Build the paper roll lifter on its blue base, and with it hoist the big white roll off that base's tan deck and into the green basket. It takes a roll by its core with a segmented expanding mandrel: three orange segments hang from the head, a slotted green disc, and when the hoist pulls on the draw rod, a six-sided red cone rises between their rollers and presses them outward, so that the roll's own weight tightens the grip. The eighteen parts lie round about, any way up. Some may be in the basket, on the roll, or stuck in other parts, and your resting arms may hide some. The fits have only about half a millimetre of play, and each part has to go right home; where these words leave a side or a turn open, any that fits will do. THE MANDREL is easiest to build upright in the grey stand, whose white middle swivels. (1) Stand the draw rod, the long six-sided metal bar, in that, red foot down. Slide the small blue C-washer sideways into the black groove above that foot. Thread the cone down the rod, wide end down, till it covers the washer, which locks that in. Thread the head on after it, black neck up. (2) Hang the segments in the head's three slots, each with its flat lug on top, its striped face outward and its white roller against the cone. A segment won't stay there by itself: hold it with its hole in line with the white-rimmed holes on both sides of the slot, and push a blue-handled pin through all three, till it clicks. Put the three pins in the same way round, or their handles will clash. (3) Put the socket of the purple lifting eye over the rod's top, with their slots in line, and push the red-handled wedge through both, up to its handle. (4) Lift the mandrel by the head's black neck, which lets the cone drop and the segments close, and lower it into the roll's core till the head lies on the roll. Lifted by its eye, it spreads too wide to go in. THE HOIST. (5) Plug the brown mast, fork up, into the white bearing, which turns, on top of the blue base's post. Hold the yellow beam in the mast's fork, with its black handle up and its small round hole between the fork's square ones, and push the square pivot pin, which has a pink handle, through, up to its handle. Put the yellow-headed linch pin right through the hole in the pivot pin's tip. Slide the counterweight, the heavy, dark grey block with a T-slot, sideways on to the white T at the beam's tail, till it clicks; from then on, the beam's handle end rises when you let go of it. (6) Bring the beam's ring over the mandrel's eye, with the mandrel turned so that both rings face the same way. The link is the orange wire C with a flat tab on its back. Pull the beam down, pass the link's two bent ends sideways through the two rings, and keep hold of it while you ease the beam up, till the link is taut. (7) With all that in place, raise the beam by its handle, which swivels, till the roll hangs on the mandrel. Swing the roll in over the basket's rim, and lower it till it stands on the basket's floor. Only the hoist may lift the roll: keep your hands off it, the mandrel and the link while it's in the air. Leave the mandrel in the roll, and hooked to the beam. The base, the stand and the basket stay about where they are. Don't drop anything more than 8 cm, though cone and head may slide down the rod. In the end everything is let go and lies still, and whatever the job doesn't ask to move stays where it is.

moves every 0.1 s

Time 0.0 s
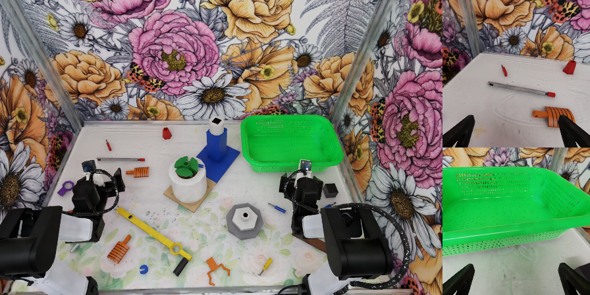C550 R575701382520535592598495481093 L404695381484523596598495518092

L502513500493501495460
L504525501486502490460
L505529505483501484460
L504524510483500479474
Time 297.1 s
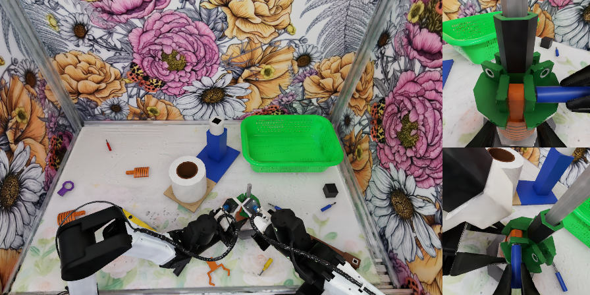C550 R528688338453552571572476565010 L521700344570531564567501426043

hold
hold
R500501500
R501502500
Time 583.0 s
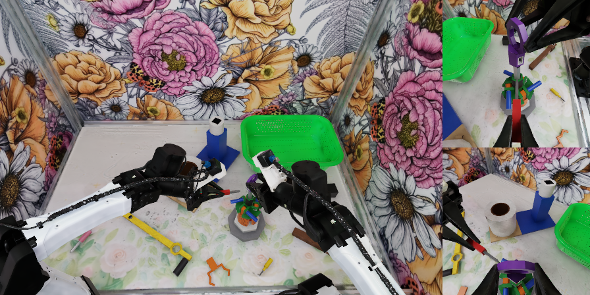C550 R526655347441545566575500567037 L506666343584551516519500402008

hold
R500500500
R500501500
hold
R500502499
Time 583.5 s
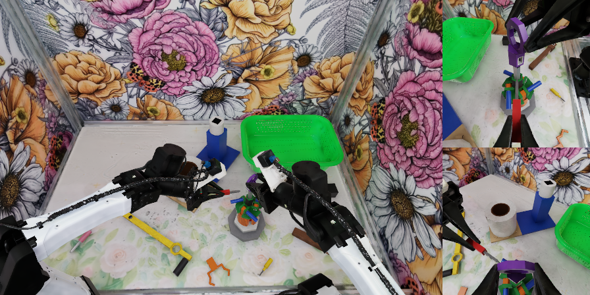C550 R526655347440545566575501567037 L506666343584551516519500402008

R501502499
R501503499
R501503499
R501504499
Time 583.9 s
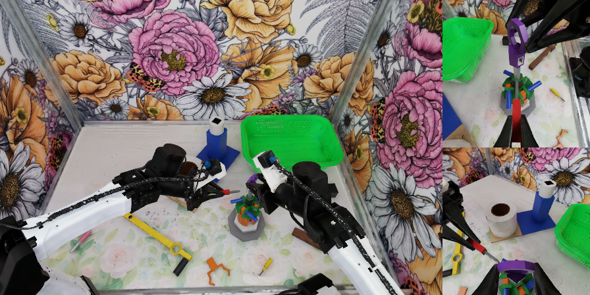C550 R526655347440544567574501567037 L506666343584551516519500402008

R500504499
R501504499
R501503499
R501503499
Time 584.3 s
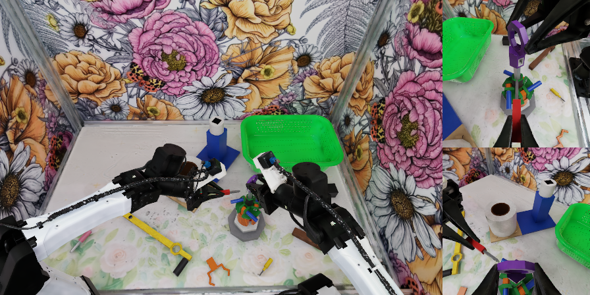C550 R526656347440544567574501567037 L506666343584551516519500402008

R501503499
R501504498
R501504498
R500503499
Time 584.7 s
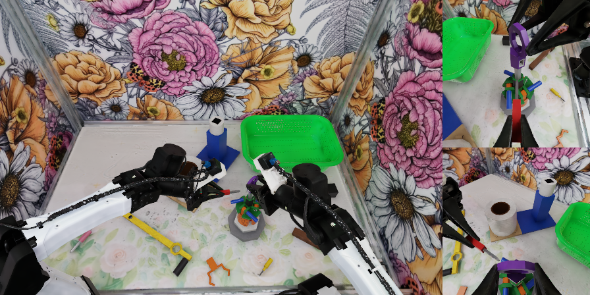C550 R527656347440545567575501567037 L506666343584551516519500402008

R500502499
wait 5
R501502500
R501502500
R501503500
R500502500
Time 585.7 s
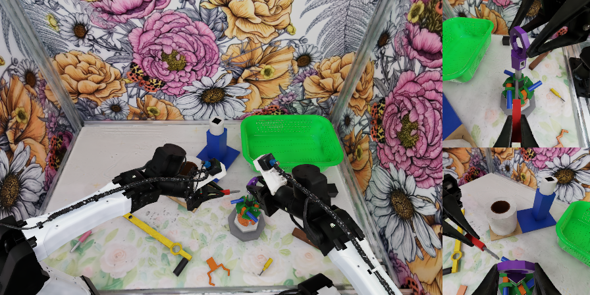C550 R527658346440545566575501567037 L506666343584551516519500402008

R500502500
hold
R500501501
hold
